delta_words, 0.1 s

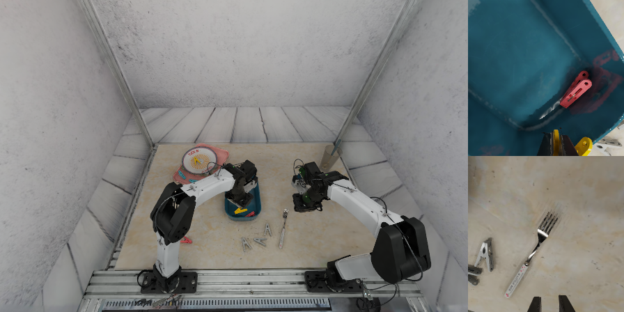R 262 759 385, -18 98 10, 97 16 19, 16. L 29 783 418, 18 98 4, 76 -11 -65, 3. Camera 879, -1 74 67, 100 1 0

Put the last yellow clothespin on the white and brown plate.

R right 0 close 1 L left 1 up 24 away 4 tipaway 2 tipright 2 close 3
